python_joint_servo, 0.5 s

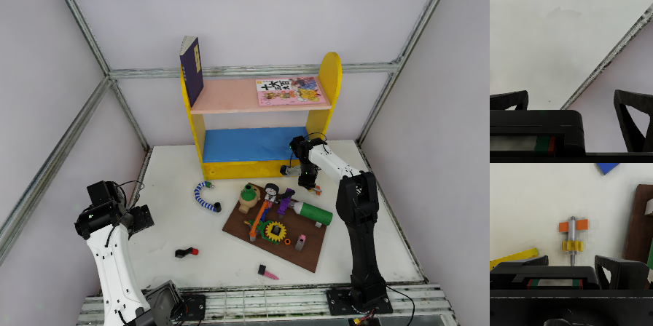R joints 17 131 115 -72 17 -53, 446 -225 76, 11 -28 -95, -92 34 -21, 62. L joints 29 62 68 -73 -1 1, 197 415 220, 36 21 -91, -47 88 2, 87. Camera -118 62 877, 65 -1 -76, -3 -100 -2
right.servo_j([0.294, 2.282, 2.006, -1.265, 0.299, -0.917])
right.gripper.move(0.062)
left.servo_j([0.504, 1.081, 1.195, -1.269, -0.015, 0.019])
left.gripper.move(0.087)

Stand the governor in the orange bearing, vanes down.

right.servo_j([0.278, 2.288, 1.944, -1.198, 0.301, -0.924])
right.gripper.move(0.063)
left.gripper.move(0.086)
